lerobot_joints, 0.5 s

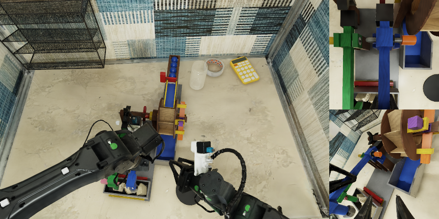R joints 54 46 19 4 13 45, 211 -87 148, 71 57 -41, 28 -77 -58, 35. L joints -56 96 82 -63 -13 -45, 234 38 146, 29 -5 -95, -16 -99 0, 14. Camera 19 -46 827, 49 -2 -87, -5 -100 -1
{"right_j1.pos": 53.7, "right_j2.pos": 46.5, "right_j3.pos": 18.6, "right_j4.pos": 3.6, "right_j5.pos": 13.3, "right_j6.pos": 45.0, "right_grip.pos": 37, "left_j1.pos": -55.6, "left_j2.pos": 95.8, "left_j3.pos": 81.7, "left_j4.pos": -63.1, "left_j5.pos": -13.2, "left_j6.pos": -45.0, "left_grip.pos": 15}

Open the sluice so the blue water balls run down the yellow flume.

{"right_j1.pos": 53.7, "right_j2.pos": 46.4, "right_j3.pos": 18.6, "right_j4.pos": 3.6, "right_j5.pos": 13.3, "right_j6.pos": 45.0, "right_grip.pos": 38, "left_j1.pos": -55.5, "left_j2.pos": 95.9, "left_j3.pos": 79.9, "left_j4.pos": -60.7, "left_j5.pos": -13.0, "left_j6.pos": -44.5, "left_grip.pos": 0}
